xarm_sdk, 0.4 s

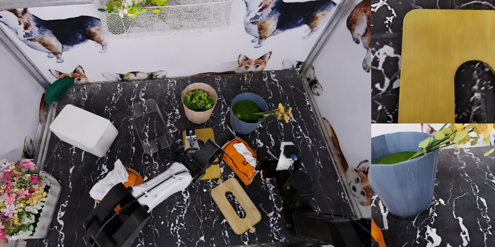R 344 -306 93, 97 -3 -25, -4 -100 -4, 93. L 381 -28 14, 57 2 -82, 4 -100 0, 75. Camera 79 5 843, 47 -2 -88, -8 -100 -2
right.set_servo_cartesian([344.1, -305.7, 93.4, -171.5, -75.5, -10.4])
right.set_gripper_position(850)
left.set_servo_cartesian([381.1, -28.2, 14.1, 179.7, -35.0, 2.2])
left.set_gripper_position(685)

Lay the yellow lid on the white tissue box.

right.set_servo_cartesian([344.1, -305.7, 93.6, -171.4, -75.5, -10.4])
left.set_servo_cartesian([378.7, -23.1, 5.0, 180.6, -34.6, 1.2])
left.set_gripper_position(133)
